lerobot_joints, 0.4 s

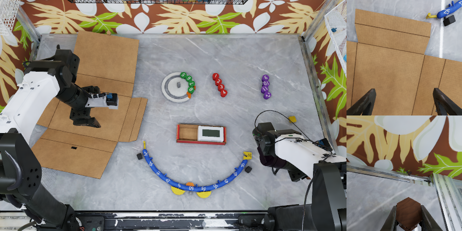R joints 5 87 35 -56 64 95, 169 -441 85, -7 -90 -42, -96 -5 27, 32. L joints -2 104 84 -69 19 88, 335 233 116, -1 -33 -94, -100 2 1, 75. Camera -4 -2 854, 41 -1 -91, -1 -100 0
{"right_j1.pos": 5.2, "right_j2.pos": 87.1, "right_j3.pos": 34.6, "right_j4.pos": -56.3, "right_j5.pos": 63.6, "right_j6.pos": 95.1, "right_grip.pos": 34, "left_j1.pos": -2.4, "left_j2.pos": 104.3, "left_j3.pos": 83.9, "left_j4.pos": -69.0, "left_j5.pos": 19.2, "left_j6.pos": 88.5, "left_grip.pos": 80}

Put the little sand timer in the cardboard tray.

{"right_j1.pos": 16.1, "right_j2.pos": 92.4, "right_j3.pos": 44.1, "right_j4.pos": -73.1, "right_j5.pos": 50.8, "right_j6.pos": 89.9, "right_grip.pos": 0, "left_j1.pos": -2.4, "left_j2.pos": 104.1, "left_j3.pos": 84.3, "left_j4.pos": -69.5, "left_j5.pos": 19.6, "left_j6.pos": 89.1, "left_grip.pos": 80}
